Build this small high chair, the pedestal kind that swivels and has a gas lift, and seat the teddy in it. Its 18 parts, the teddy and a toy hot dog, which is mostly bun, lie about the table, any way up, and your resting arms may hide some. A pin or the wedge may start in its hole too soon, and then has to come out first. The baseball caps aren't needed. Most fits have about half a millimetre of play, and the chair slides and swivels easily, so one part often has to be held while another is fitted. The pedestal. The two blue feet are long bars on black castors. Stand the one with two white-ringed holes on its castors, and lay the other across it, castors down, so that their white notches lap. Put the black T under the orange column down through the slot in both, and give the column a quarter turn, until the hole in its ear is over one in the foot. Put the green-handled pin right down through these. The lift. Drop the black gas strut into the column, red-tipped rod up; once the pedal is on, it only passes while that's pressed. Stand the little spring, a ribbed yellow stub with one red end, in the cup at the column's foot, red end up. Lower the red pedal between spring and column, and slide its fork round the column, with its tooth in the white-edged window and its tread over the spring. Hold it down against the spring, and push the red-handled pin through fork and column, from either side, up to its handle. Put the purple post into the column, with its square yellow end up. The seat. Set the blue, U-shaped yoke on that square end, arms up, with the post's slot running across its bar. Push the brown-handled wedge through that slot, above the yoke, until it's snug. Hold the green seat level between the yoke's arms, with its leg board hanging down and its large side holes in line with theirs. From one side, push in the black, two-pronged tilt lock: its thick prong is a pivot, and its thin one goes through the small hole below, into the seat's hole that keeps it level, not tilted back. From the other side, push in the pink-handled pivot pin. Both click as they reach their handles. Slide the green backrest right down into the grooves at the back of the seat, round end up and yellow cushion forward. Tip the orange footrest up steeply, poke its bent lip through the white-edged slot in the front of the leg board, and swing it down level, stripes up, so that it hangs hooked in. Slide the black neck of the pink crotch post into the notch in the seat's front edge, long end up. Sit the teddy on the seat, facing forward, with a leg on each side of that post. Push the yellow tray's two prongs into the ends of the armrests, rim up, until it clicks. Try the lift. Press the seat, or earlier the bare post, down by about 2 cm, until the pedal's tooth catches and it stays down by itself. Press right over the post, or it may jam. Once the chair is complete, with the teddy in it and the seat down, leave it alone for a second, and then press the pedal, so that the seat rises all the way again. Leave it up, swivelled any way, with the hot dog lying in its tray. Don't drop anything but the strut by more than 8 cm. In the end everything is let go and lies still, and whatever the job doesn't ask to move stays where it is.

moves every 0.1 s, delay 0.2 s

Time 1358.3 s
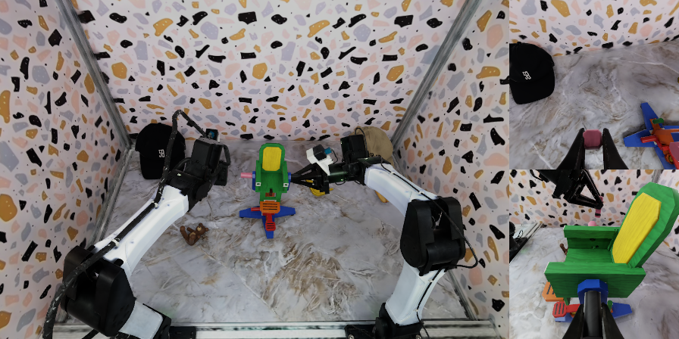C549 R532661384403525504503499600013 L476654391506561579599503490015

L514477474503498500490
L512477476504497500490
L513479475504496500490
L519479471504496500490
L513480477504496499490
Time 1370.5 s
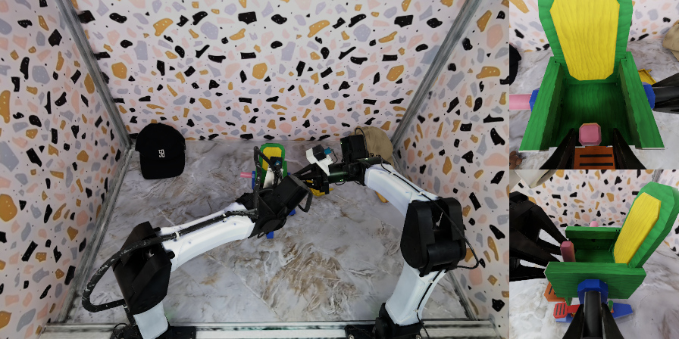C549 R532661384403525504504500600013 L517662377505555584600502493035

R500500500500500500521 L499491502503499498500
R500500500500500500516 L499492501
L498492500
L498493500
L498495500
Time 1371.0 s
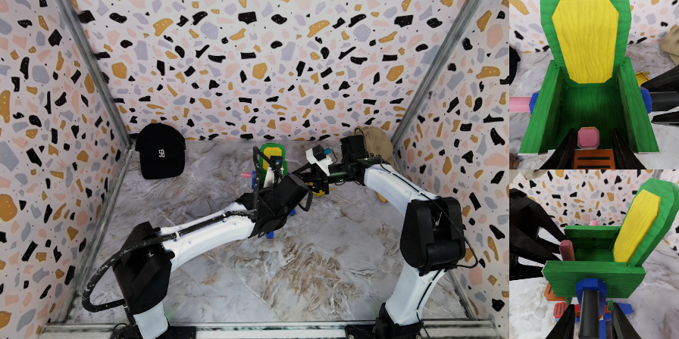C549 R532661384403525503504500600033 L518661378505553585600500493035

R509496498502499500500 L498492492
R518494497503498501500 L498491485
R522485495504499501500 L496486473498500502500
R521479492504499501500 L494484464495501504500
R513481489 L493488468494500505500
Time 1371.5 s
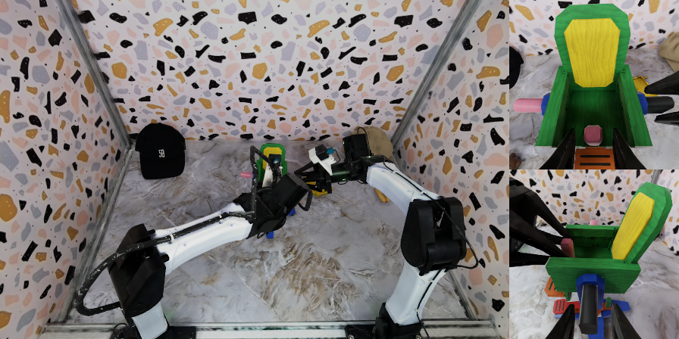C549 R536660385403525505504497600033 L517656375506551586600499494035

R507471485504499500500 L477492478491500508500
R504461483505501499500 L462498486487501512500
R504455482507502499500 L456501490485502514500
R506448483508504496500 L454504494483505514500
R509449485505507493500 L455509494482508515500
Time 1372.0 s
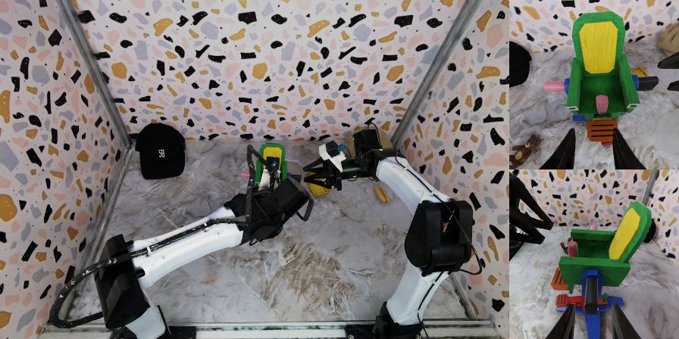C549 R539652382403525506504492600033 L509650367503557582600505493035

R510457487502508492500 L459514494481509515500
R513468488497511490500 L460517493481511514506
R514478489493512489500 L461520492480512513506
R515483491491513489500 L462520492480513511500
R515492493490512489500 L462524489479514510500
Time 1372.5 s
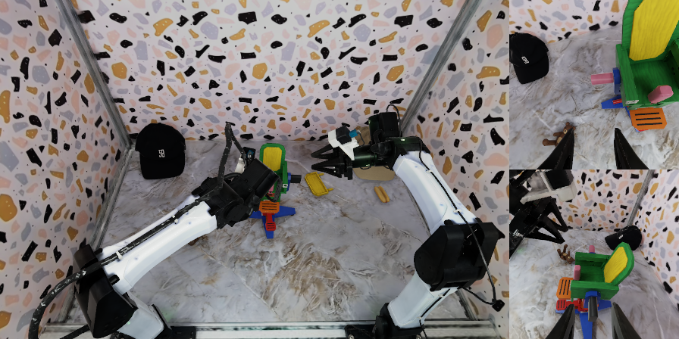C549 R542635379407533516512487598033 L489650369498570571597517486040

R515501493489512489500 L462528487477516509500
R514506493489511490500 L465530486477516508500
R512516493491509492500 L466530484478518505500
R510522492494507494500 L468530482478519502500
R508526491496505496500 L470529482479519501500
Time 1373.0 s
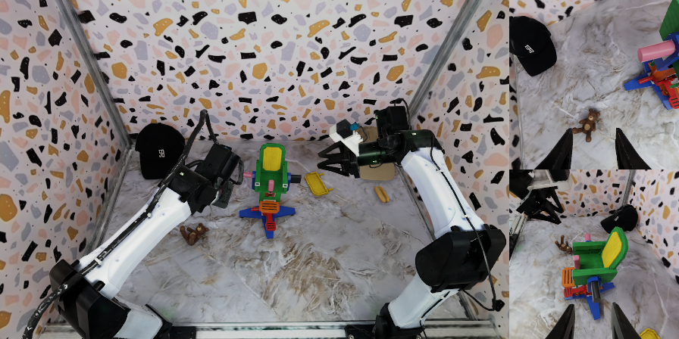C549 R546637379413544521521497598033 L472655368498583556594521472040

R505517494498503497500 L473528482481520498500
R504505498501503498500 L475531481481522495500
R503497499503502498500 L478530481482521494500
R503497498503502499500 L481530481484521490500
R503498497502502499500 L483532482484522487500
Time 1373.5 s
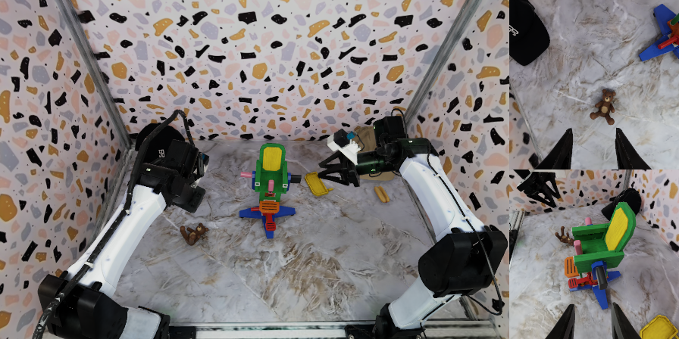C549 R547643377414547520523501597033 L456663366504591542589516458040

R503498497 L487532483486520487500
R503497497 L492536486485518485500
R502498499 L497540488485517483500
L499541489484514483500
R500502500 L503531489487511485500
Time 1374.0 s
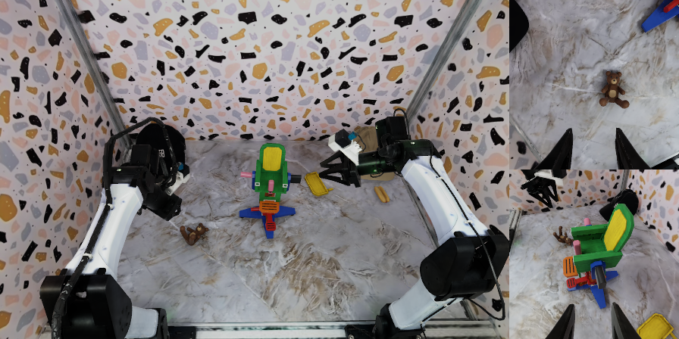C549 R548642377415547523525498597033 L444674363520594526582499443040

L509525490489509487500
L511523490489507488500
L510524489488505489500
L509524489487503489500
L509520489488502490500
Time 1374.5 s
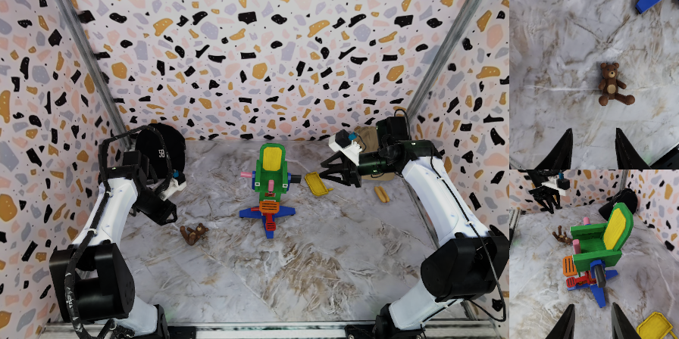C549 R548643377415547523525499597033 L442681363527595517578489439040

L509518490489502490500
L509517489490502490500
L509517489489501490500
L509517489489501491500
L510514489490501491500
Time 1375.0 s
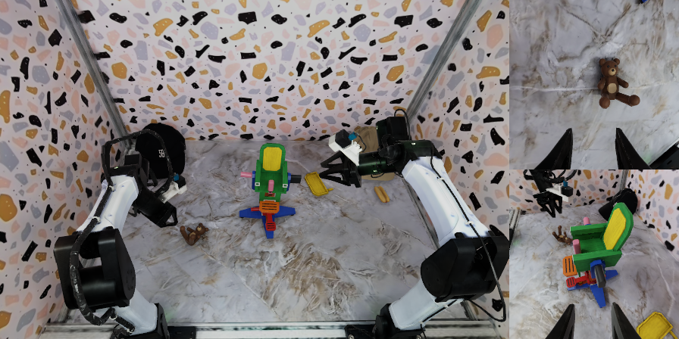C549 R548643377415547523525499597033 L442685363530595512577483439040

L510510489492501491500
L510507489493501492500
L510507489493501492500
L510507489493501492500
L510507489493501492500
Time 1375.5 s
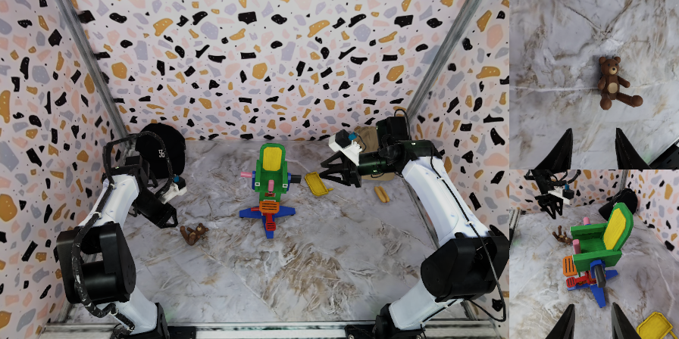C549 R548643377415547523525499597033 L442687363530595510577481439040

L509507491494500493500
L507505493495500495500
L504502496497500497500
L502500498
hold
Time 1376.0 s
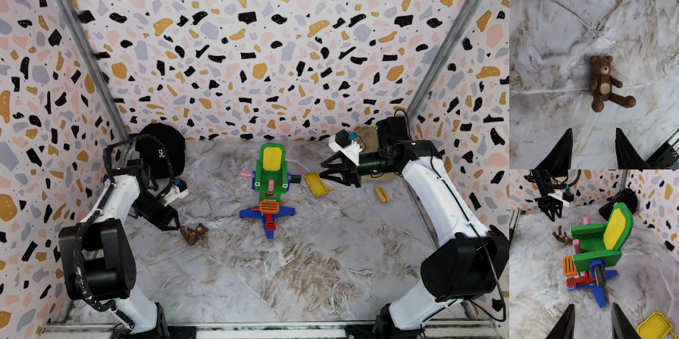C549 R548643377415547523525499597033 L444689361536593504575473440040

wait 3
L504508503
L508515504
L508516504
L508517505501499500500
L507515507
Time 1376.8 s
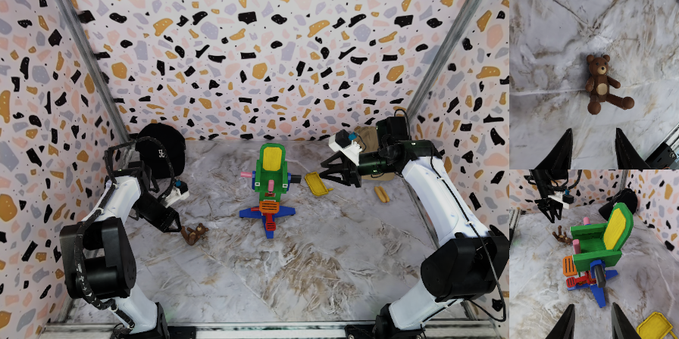C549 R548643377415547523525499597033 L445692360537593502575471440040

L507514507
L508512507
L506509507
L505508506
L505509505
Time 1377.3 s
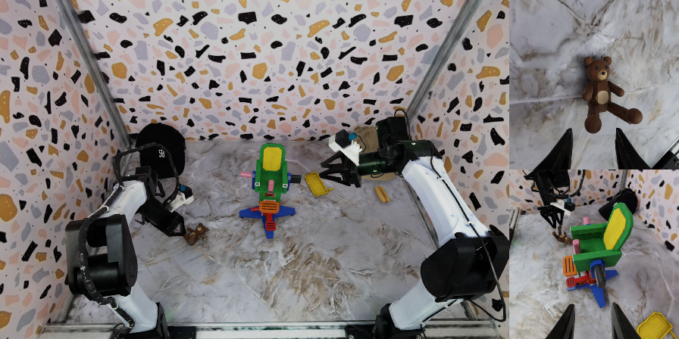C549 R548643377415547523525499597033 L447697360537593503575472440040

L506510503
L507510503500500500500
L505507504
L504504505
L503502504
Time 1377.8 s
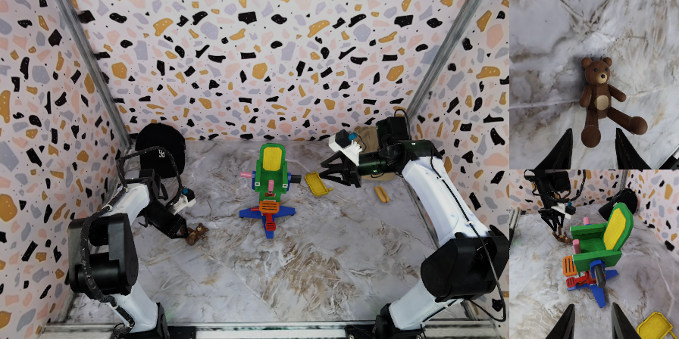C549 R548643377415547523525499597033 L448700360537593502575471440040

L503501503
L503501503
L503501503
L502501502
hold
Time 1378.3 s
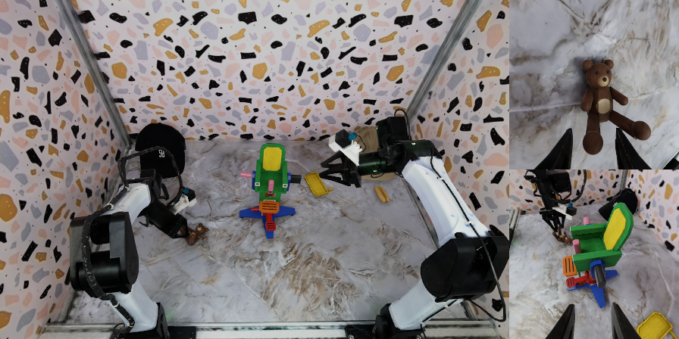C549 R548643377415547523525499597033 L449700361537593502575471440040

hold
hold
hold
L500500500500500500466
L500500500500500500466
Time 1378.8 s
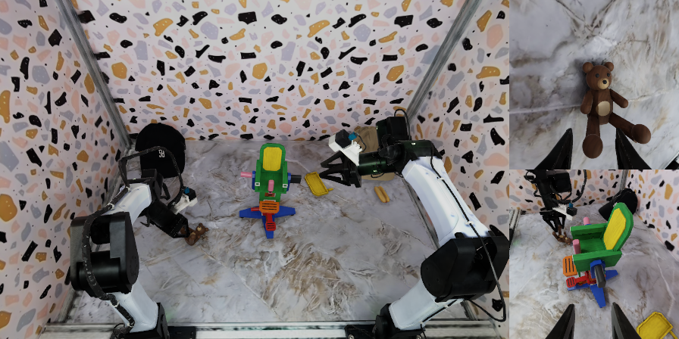C549 R548643377415547523525499597033 L449700361537593503575472440040

L500500500500500500484
L500500500500500500491
L500500500500500500491
L500500500500500500491
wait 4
R491493493494504498517 L500487499501500499490
R481487487487508496517 L499474498501500498490
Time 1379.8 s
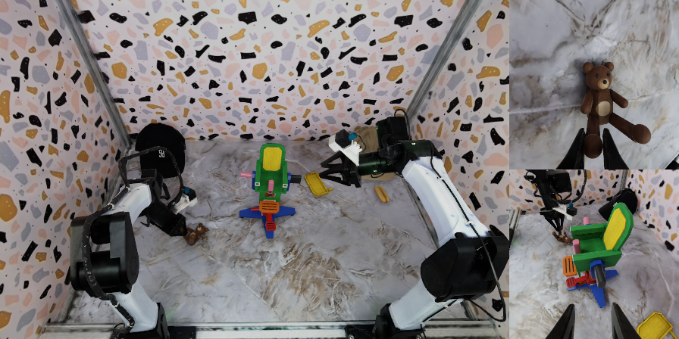C549 R548643377415547523525499597033 L449700361537593503575472440016

R479482483485512495508 L496460498507500496490
R481477482485514495500 L492447499513500494490
R489479484486517496500 L490441498518501493490
R492481486486518496500 L490440497520501495490
R492483485486519497500 L493442496520502498490
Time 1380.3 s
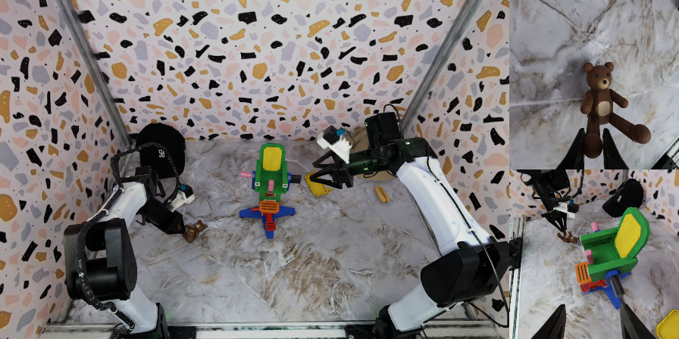C549 R539637371418553522533513593049 L447690360541591510575472440016

R493484486487518497500 L495447495519503499490
R492481485487521498500 L497446497520503504490
R492479484487523499500 L499445499521502508490
R495483487490520499500 L501454501518502508490
R494486488491521501500 L503455506518500512490
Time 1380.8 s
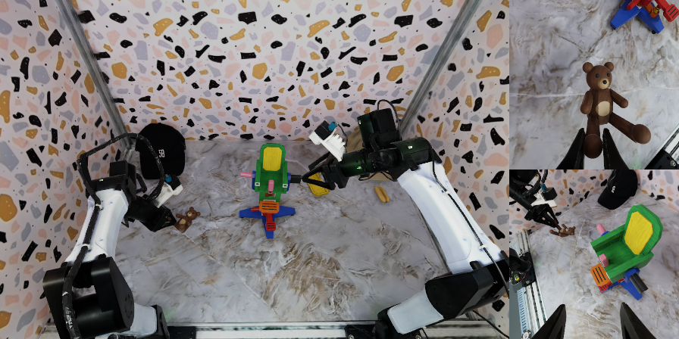C549 R533633365424560526550528582049 L445673358542586528575485435016

R491491490490523502500 L506456511518498516490
R492494494493518502500 L510455518520495518490
R498496501497514501500 L511451526523491518490
R504498509500510500500 L506456527521489515490
R504498510502507500500 L507457529522487511490
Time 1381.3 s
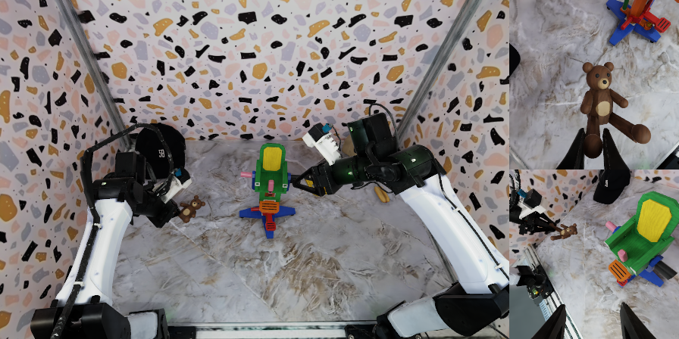C549 R528629358428562531562538568049 L453661359531585542572508431016

R503498508503505500500 L510456530523486508490
R503498508503504500500 L515452531525486506490
R502497506503503500500 L509455526523488504490
R502496503503502500500 L510454526523487500490
R501496502 L515454524524487498490
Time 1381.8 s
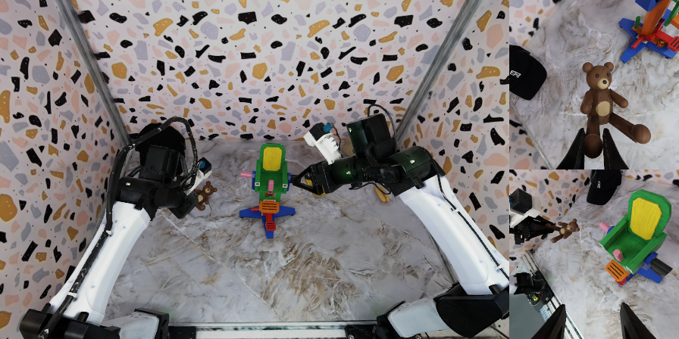C549 R529630360430563534566538565049 L463654365520581556573526437016

R501498500 L524450525526487497490
L518453522523489496490
L517453521523487494490
L519453520523486492490
L529451518524487490490
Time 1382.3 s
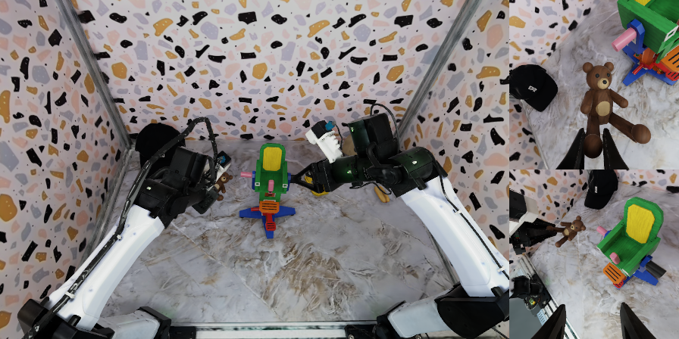C549 R529629360430562537567537565049 L473648368517571568577534446016

L520455516521489490490
L518454514522488488490
L522453511522487486490
L530452508523487484490
L535456503522488481490
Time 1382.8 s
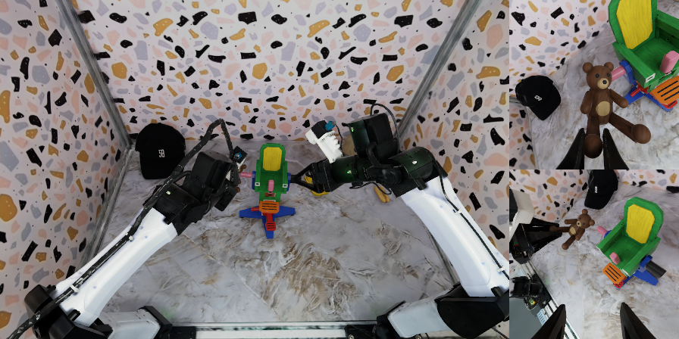C549 R529629360430562537567537565049 L486642369517560578581536455016

L531457501522487479490
L527459499521487478490
L526465495519487477490
L526470492517487477490
L524472491516487477490
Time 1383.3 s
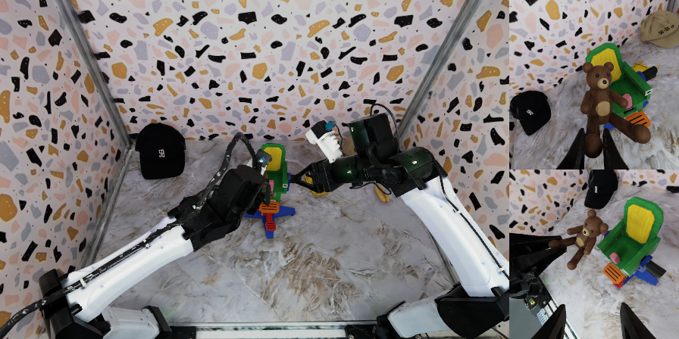C549 R529629360431562537567537565049 L504636364524543587588528462016

L521477487514488476490
L517482486513488475490
L514485485512489476490
L508483491511490479490
L501486496509490482490
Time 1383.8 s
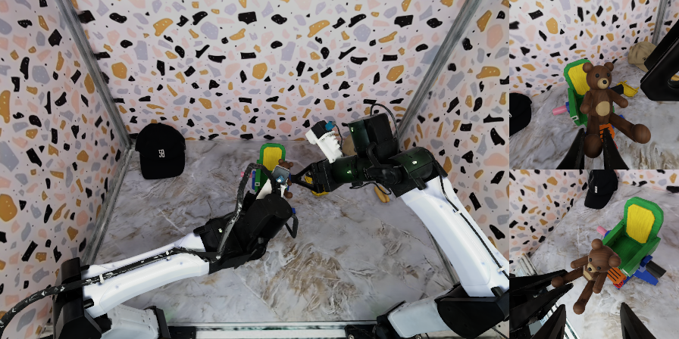C549 R529629360431562537567537565049 L517637354528530591593515466016

L495488499508491485490
L494492499507492487490
L494492499506493489490
L494488499506494489490
L494486500506494490490
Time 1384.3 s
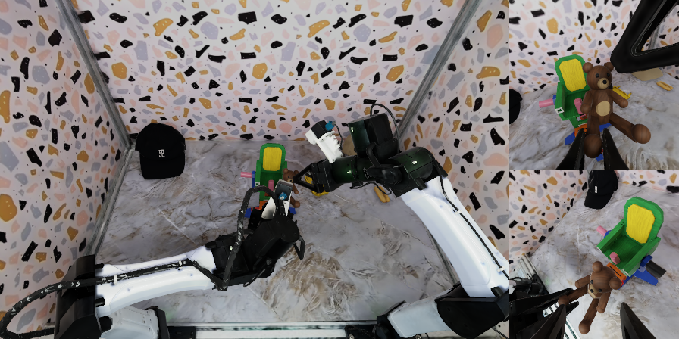C549 R529629360431562537567537565049 L520642351528525593595508469016

L493487501505494490490
L494487500505495491490
L494487500505495491490
L493486501505495491490
L493483502505494492490
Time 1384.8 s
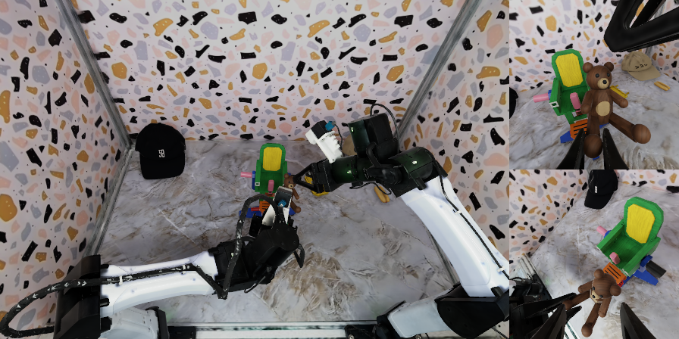C549 R529629360431562537567537565049 L521645350529524593595506469016

L492481503505494492490
L492480503505494492490
L492481503505494492490
L492481503504494493490
L493484502504495494490
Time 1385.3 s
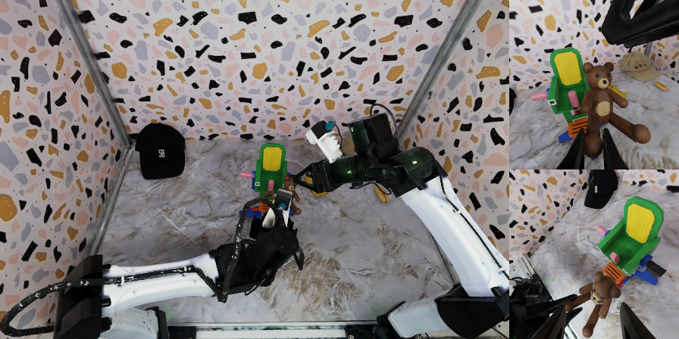C549 R530629360431562537567537565049 L521645350529522593595505469016

L494487501503497495490
L496489500502498496490
L498493500
L500498500
hold
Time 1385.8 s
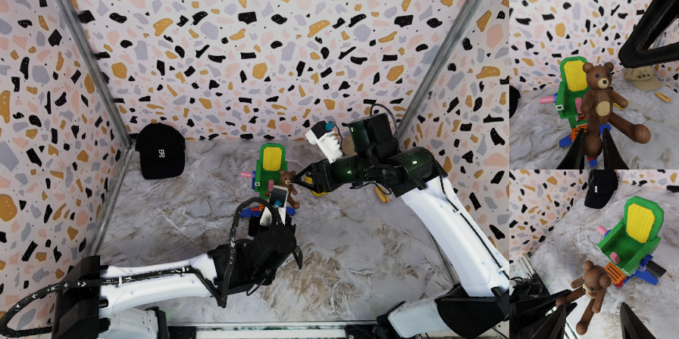C549 R529629360431562537567537565049 L518641350525517595597500474016

hold
R493505505
R487509509
R487509511
R485510514
R485511516502501501500
R486512516
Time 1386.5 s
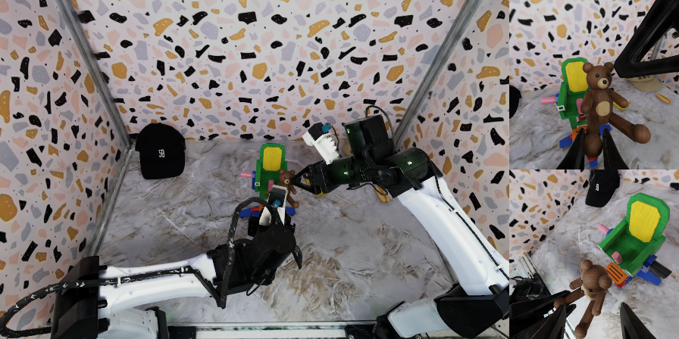C549 R527631361430562535566538565049 L518641350525517595597500474016

R487510516
R490506515502502500500
R490505514502502500500
R491507512
R490508512
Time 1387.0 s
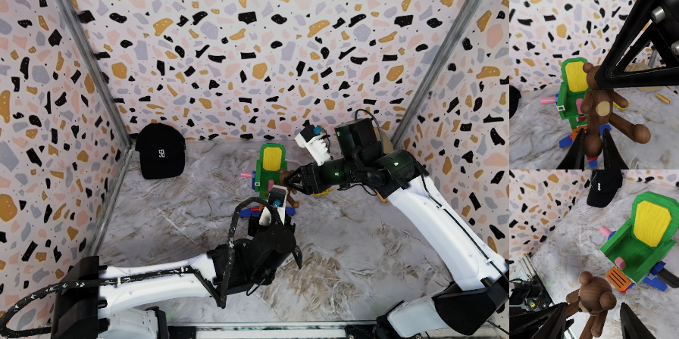C549 R524634363429561535565539565049 L519641350525517595597500474016

R490510512
R492507512
R494506511
R496504511
R496504510
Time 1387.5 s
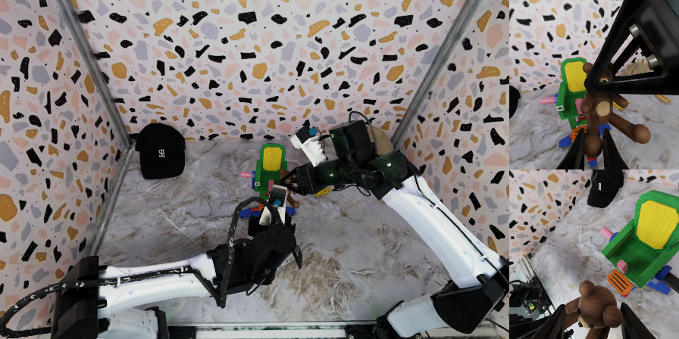C549 R522636363429561535565539565049 L519641350526518595597500474016

R496504509
R497504509
R497504508
R499502506
R499500503
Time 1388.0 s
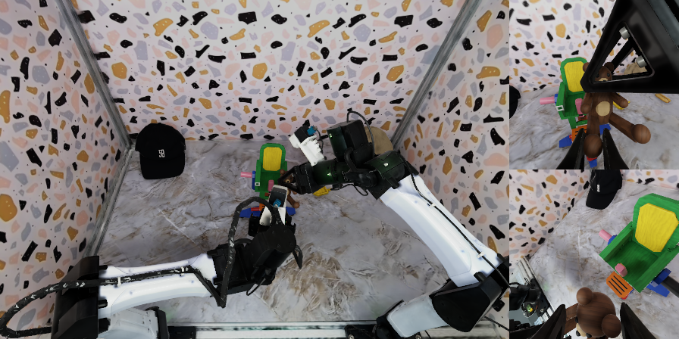C549 R521636365430561536566538565049 L519641350526518595597500474016

hold
hold
hold
R500499499500499500471
R500499499500499500471
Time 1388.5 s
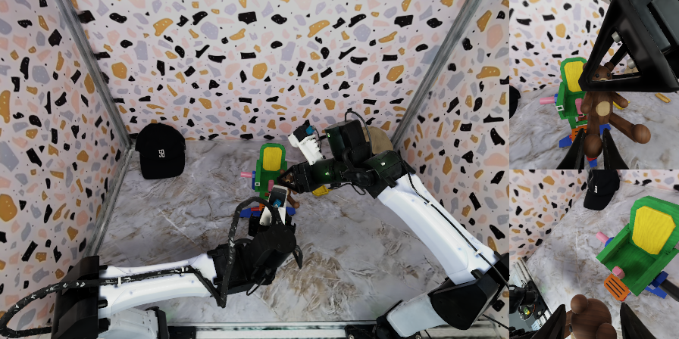C549 R521637366430561537567537564049 L519641350526518595597500474016

R500499499500499500485
R501499500500500500488
R501499500500500500488
R501499500500500500488
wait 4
L499499500500500500514
L499499500500500500513
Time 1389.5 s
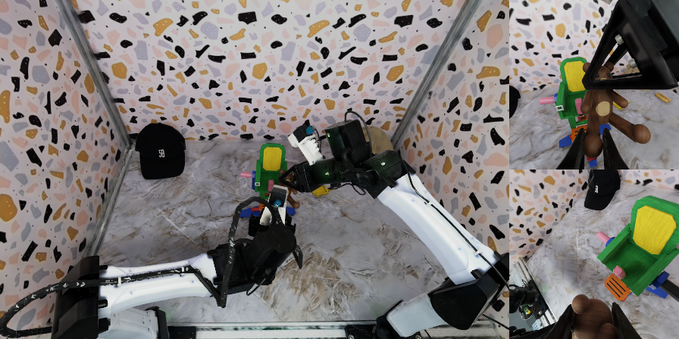C549 R521637366430561536566538565033 L519641350526518595596500474016

L500499500500500500510
hold
R500497500
R499497500
R497494514508501497490 L495500491500499500500
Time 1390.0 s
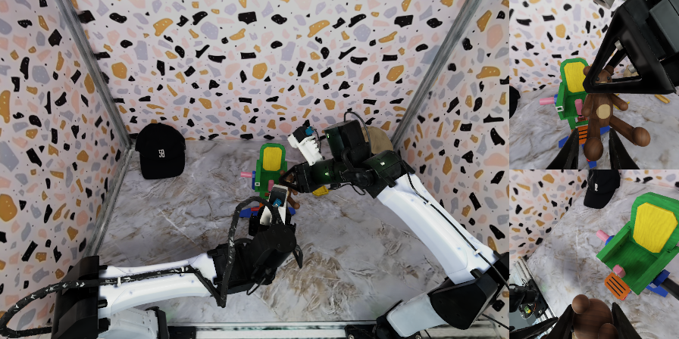C549 R521637366430562536567537564033 L519641350526518595596500474028

R495492529515503494490 L490499483500497500500
R492490540520505493490 L489492472499498500500
R489490545523506492490 L489485466498499500500
R488489547524507493490 L485476477494501503500
R487487547525507494490 L478472493491501506500
R488492539522506496490 L471485515489500508500
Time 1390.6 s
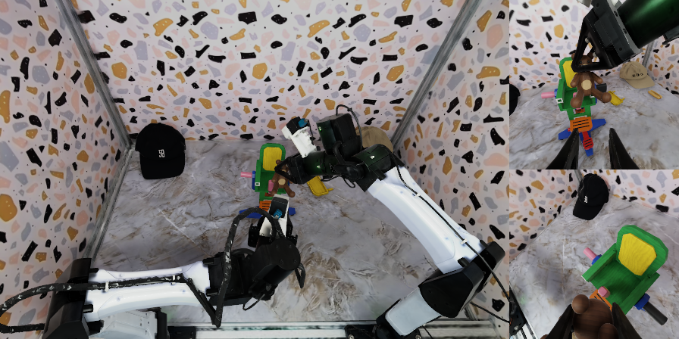C549 R518636378437560549571520567033 L519636339529519594595498470028

R488498532519505498490 L470504528487502510500
R491501524514504499490 L477519528487503511500
R494504516509503499490 L481523526487505509500
R497504511506502500490 L482518525488507506500
R498504507504502500490 L481514525489506505500
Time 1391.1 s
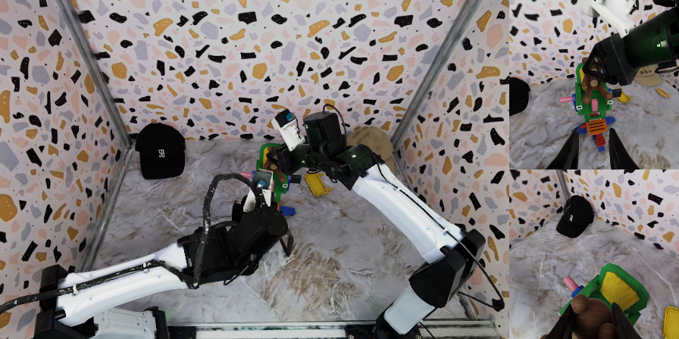C549 R514635388442553562574504567033 L509631350525532591597500474028

R498504505 L478511524491506503500
R498503504 L479509520492506501500
R498503503 L479509519493506500500
R499503502 L487508511495506500500
R500502502 L490510507496505501500
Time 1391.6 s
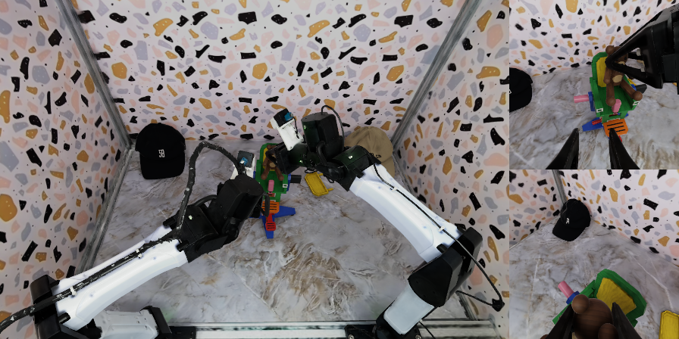C549 R514636389442551564575502566033 L497636364524544587597498475028

L491512504497504501500
L487513505497502501500
L487513504
L491510503499501501500
L493509503
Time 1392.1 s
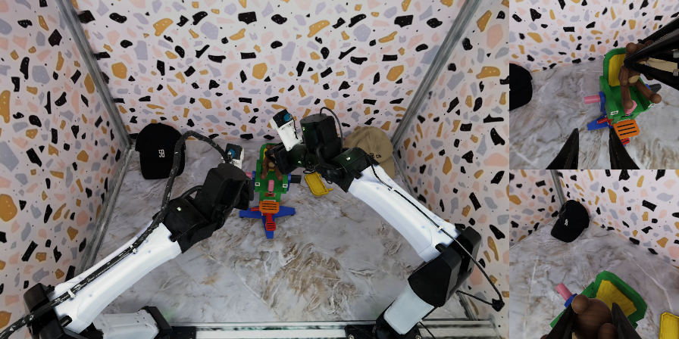C549 R514636390443550565575502566033 L493638367525547585596497474028

L493507503500500500500
L492507504
L492506504
L494505503
L496503501
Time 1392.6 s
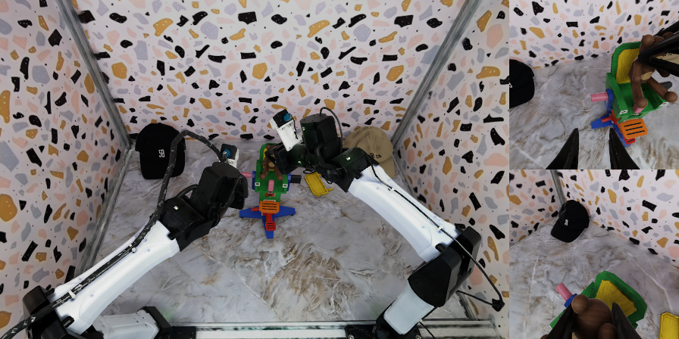C549 R514636390443550565576502566033 L491641368523549584597497475028

L499502500
L499502500
L498502500
L498502500
L498502500
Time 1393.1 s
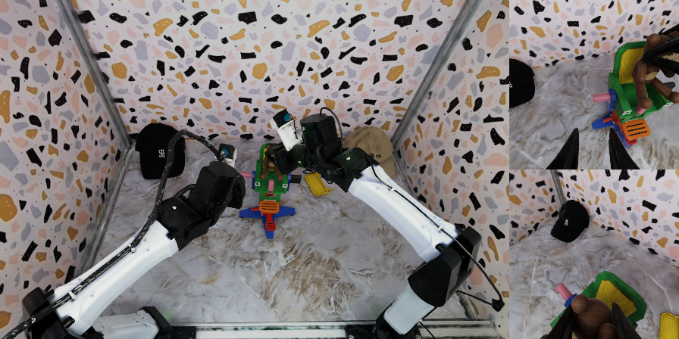C549 R514636390443550565576502566033 L490641369524548584597497474028

hold
hold
hold
hold
hold
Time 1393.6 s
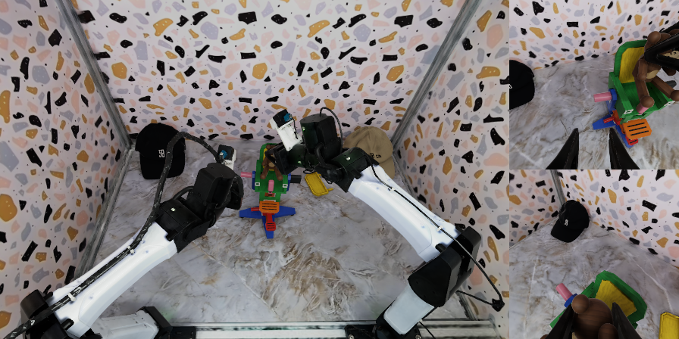C549 R514636390443550565576502566033 L490641369525548584596497474028

hold
R501504499501500500490
R501508499502501500490
R501510498
R501501498505501502490
R499491499507500503490
